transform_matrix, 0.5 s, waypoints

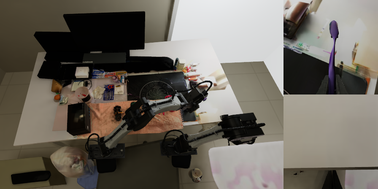R 128 -517 -54, 60 4 -80, 6 -100 -1, 2. L 250 -332 81, 28 -56 -78, -91 -42 -3, 11. Camera -148 12 968, 48 -2 -88, -4 -100 0
right matrix: 0.798 0.055 0.600 0.128 0.037 -0.998 0.043 -0.517 0.602 -0.013 -0.799 -0.054; gripper: 0.002
left matrix: 0.306 -0.909 0.285 0.250 -0.714 -0.417 -0.562 -0.332 0.629 -0.032 -0.776 0.081; gripper: 0.011

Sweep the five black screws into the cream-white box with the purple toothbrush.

right matrix: 0.797 0.056 0.602 0.127 0.038 -0.998 0.042 -0.517 0.603 -0.011 -0.797 -0.054; gripper: 0.000
left matrix: 0.308 -0.909 0.282 0.251 -0.716 -0.416 -0.560 -0.324 0.626 -0.030 -0.779 0.104; gripper: 0.000
